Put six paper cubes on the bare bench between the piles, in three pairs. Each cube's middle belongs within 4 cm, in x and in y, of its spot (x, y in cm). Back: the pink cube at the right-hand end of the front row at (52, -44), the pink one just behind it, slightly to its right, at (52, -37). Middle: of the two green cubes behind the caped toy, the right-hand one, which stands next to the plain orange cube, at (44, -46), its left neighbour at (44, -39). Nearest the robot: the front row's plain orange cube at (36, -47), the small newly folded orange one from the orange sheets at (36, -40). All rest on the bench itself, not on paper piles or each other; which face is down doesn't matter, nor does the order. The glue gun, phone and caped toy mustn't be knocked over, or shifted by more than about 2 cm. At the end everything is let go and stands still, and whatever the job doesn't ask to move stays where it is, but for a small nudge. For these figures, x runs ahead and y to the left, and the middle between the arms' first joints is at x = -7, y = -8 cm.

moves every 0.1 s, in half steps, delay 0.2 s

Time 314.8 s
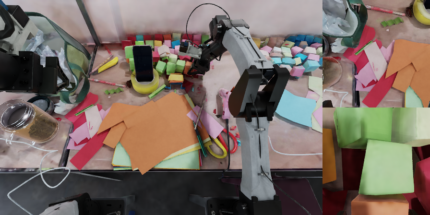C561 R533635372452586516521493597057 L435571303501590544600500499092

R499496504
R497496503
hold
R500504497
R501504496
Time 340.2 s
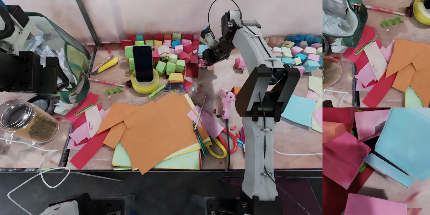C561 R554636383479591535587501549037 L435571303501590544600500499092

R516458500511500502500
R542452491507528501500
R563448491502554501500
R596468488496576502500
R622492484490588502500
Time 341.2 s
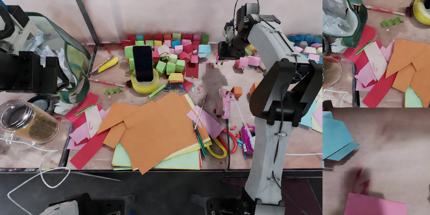C561 R571629383499591542600500501037 L435571303501590544600500499092

R518550489494512500500
R518540489496508499500
R516532485494506500500
R515518489496506499500
R515510492497506500500
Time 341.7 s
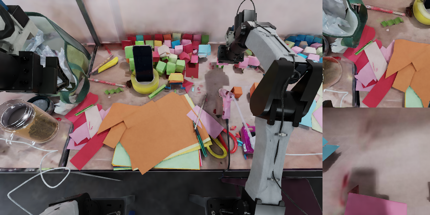C561 R573634383503591542600500492037 L435571303501590544600500499092

R515510492497506500500
R515508492497506500500
R515508492
R512506495
R510502498
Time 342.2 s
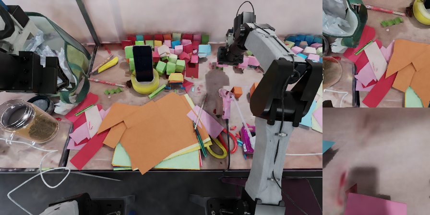C561 R573635382503591541600501491037 L435571303501590544600500499092

R504500498
R504500498
R504500498
hold
hold
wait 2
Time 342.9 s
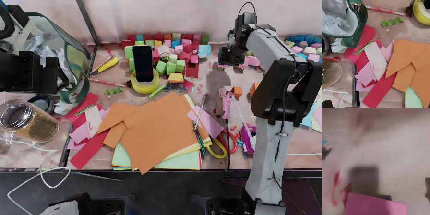C561 R575636381504591541599500489037 L435571303501590544600500499092

hold
R500500500500500500524
R500500500500500500524
R499500502500500500512
R496498502
R493498502
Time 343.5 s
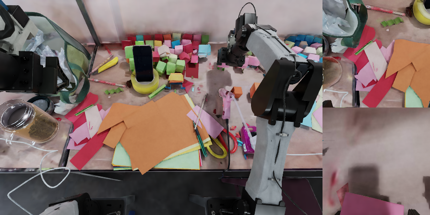C561 R575636381504591540599500489060 L435571303501590544600500499092

R494498500
R494470498
R495442493
R484410494506488500500
R473382506514480499500
R455392506518454500500
R441416507520434501500
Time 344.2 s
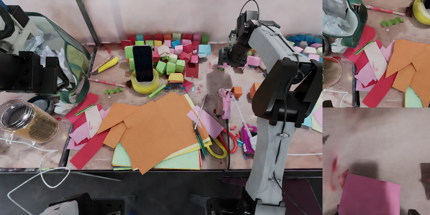C561 R575634378504594535599500489060 L435571303501590544600500499092

R419452498516416500500
R402484491511406499500
R380504483510400501495
R364506480510396501495
R364498480511396502494
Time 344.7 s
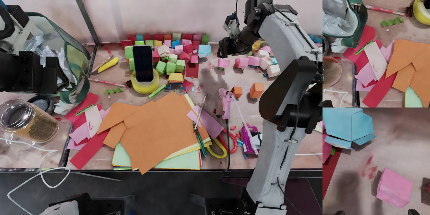C561 R567618377490590543596498527059 L435571303501590544600500499092

R371492481514398502495
R380492486517398504494
R383498491519398506500
R396518492514408505500
R407536491509420505500
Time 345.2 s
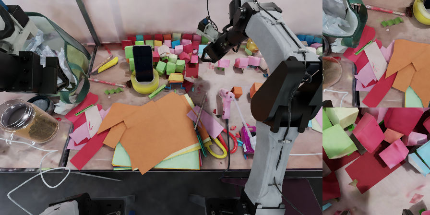C561 R547617373469588536569495572050 L435571303501590544600500499092

R436538494505444504500
R458530503506466505500
R473524503503480505500
R477522502500486506500
R477524502498490506500
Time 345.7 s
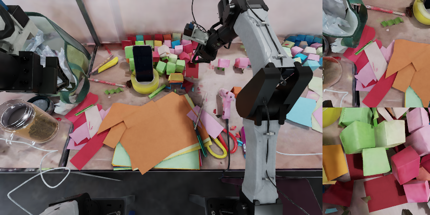C561 R535616371456586525534490593048 L435571303501590544600500499092

R477524502498490506500
R480526499496492505500
R486520495496494505500
R491508498
R497502497
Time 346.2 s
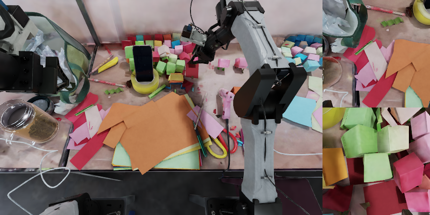C561 R534618372454585524530490595048 L435571303501590544600500499092

hold
hold
R501504498
R501504498
R501504498
hold
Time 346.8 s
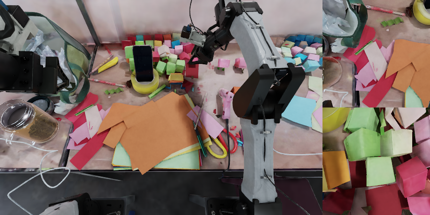C561 R532618372452585523529490595048 L435571303501590544600500499092

hold
hold
hold
R502496501
R502496501
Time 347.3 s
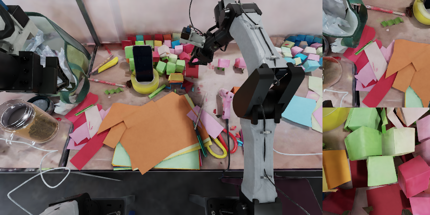C561 R532620371452585522529491595048 L435571303501590544600500499092

R492514506501498498500
R482532511503494500500
R473548513501490498500
R469566508498488499500
R474564509498490499500
R479550509
R482544505
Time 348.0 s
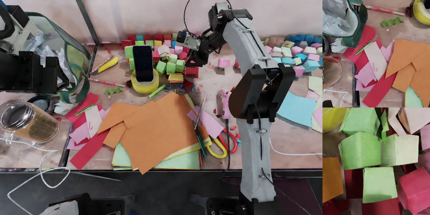C561 R529624374451584523525489596048 L435571303501590544600500499092

R482546505
R482548503
R483550501493500499500
R490544499493502499500
R496532499494504498500
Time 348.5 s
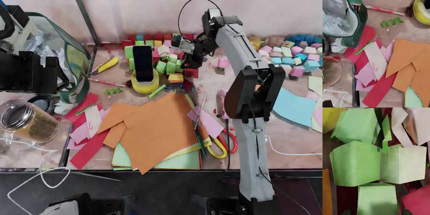C561 R525630376451584523522486597048 L435571303501590544600500499092

R500518500
R501514498
R501510498
R501510498
R501510498
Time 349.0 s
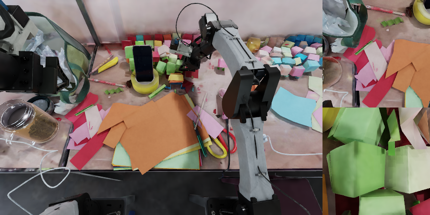C561 R523634376451584522522488597048 L435571303501590544600500499092

R500510500
R501508498
R500508500
R500506500
R500506500
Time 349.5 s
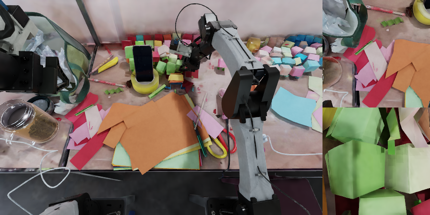C561 R523634376452585522523488597048 L435571303501590544600500499092

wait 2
R500496500
R500496500
R500496500
R500496500
R500496500
hold
R500496500502498501495
R500496500502498501495
R500496500502498501494
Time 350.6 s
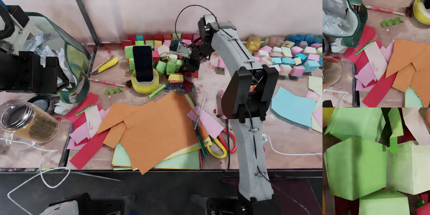C561 R524636376452585521523489597047 L435571303501590544600500499092

R500494500502498501494
R499494502502498501494
R499494502502500501494
R499494502502500501494
R499494502502500501494
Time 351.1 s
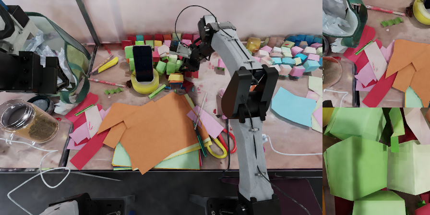C561 R524636376452585521523489597037 L435571303501590544600500499092

R500494500500500500494
R500494500500500500494
R500494500500500500495
R500494503502500501495
R500464503506500502507
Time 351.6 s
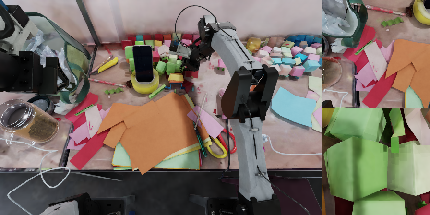C561 R523636376452585521523489597031 L435571303501590544600500499092

R500432503512500505500
R507388504522500506500
R514348502529500507500
R551360497524526505500
R591398489514552505500
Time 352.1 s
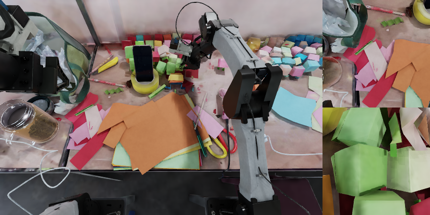C561 R523630375450584523523487596031 L435571303501590544600500499092

R641456475496578505500
R672498470486594504500
R682516468480602504500
R682516465480604504500
R679506468486606504500
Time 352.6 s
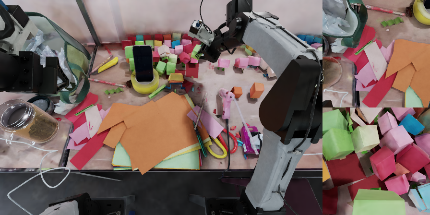C561 R542614373460579547554479582031 L435571303501590544600500499092

R679500468489606504500
R681498466490608502500
R682502465490608502500
R671516466493602502500
R658528465494596500500
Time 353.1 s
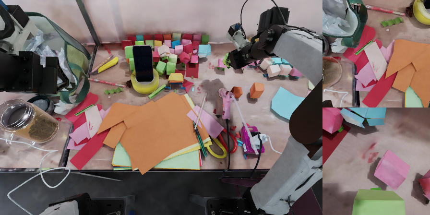C561 R575617367490583555592487536031 L435571303501590544600500499092

R607556471496568499500
R565584480497542497500
R533592481493524499500
R521590479489516501500
R520574480490512499500
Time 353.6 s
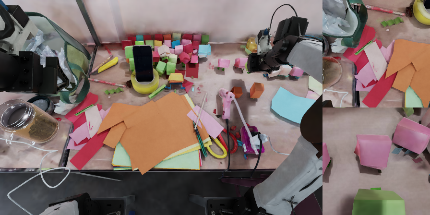C561 R596623364512583555599489495031 L435571303501590544600500499092

R520562483493510499500
R519548485494510498500
R520542483491510498500
R520536483491510498500
R520532486494510498500
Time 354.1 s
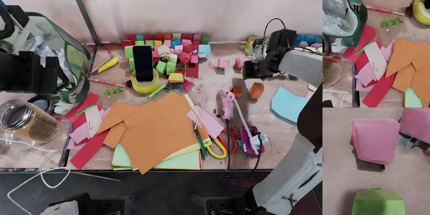C561 R596631363512583554599489494031 L435571303501590544600500499092

R520530486494510498500
R520530486491510498500
R517528486493510499500
R512518489496506499500
R505506494
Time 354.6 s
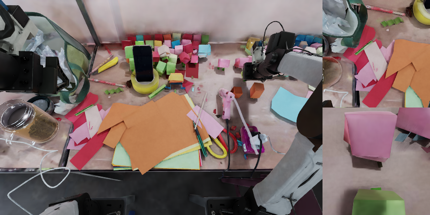C561 R598634363514584552599489491031 L435571303501590544600500499092

hold
hold
R502498501501500498524
R500498500500500500524
R500498500500500500512
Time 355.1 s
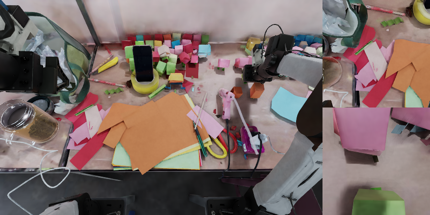C561 R598636361515585550599489490031 L435571303501590544600500499092

hold
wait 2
R498470496
R498442493
R480404496
R467362508510500498500
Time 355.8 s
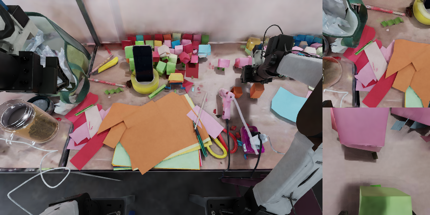C561 R598637360515587547599489490054 L435571303501590544600500499092

R420356528514500499500
R374372541517500502500
R337414538513500503500
R332444529508504507500
R343452525506508505500
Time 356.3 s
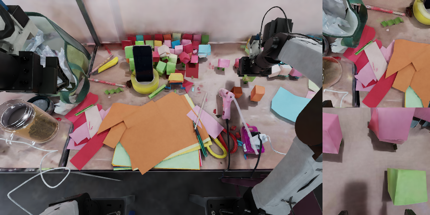C561 R585624358513589543599490491054 L435571303501590544600500499092

R347456529508510507500
R346472528505510507495
R343490522499510507495
R341494521498510509495
R341490524501510508500
